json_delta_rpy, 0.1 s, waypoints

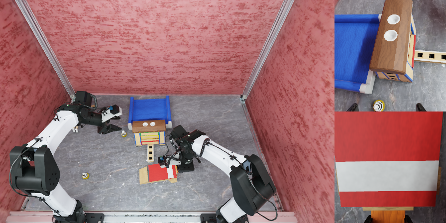R 210 -125 76, -5 17 -98, 99 11 -3, 30. L 379 168 189, 26 -72 -65, -97 -22 -14, 56. Camera -126 -62 893, 64 0 -77, 0 -100 0

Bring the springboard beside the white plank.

{"right": {"position": {"x": -4.1, "y": 10.5, "z": -4.4}, "rotation": {"roll": 4.5, "pitch": -1.7, "yaw": 1.7}, "grip": 0.00}, "left": {"position": {"x": 0.1, "y": -0.1, "z": -0.3}, "rotation": {"roll": 0.2, "pitch": 0.3, "yaw": -0.2}, "grip": 0.60}}
